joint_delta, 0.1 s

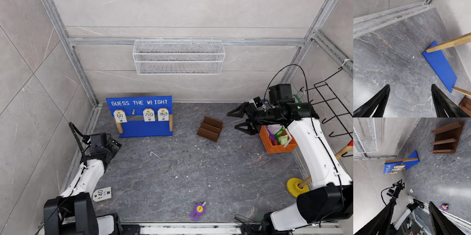R joints 4 87 94 -63 -42 45, 347 -170 314, 37 71 -61, -29 -53 -79, 64. L joints 10 74 39 -17 -2 -46, 333 372 104, 62 15 -77, 69 -58 44, 77. Camera -121 65 891, 64 -1 -77, -1 -100 1

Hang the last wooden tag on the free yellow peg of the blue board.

R500500500500500500501 L519484518349489398501
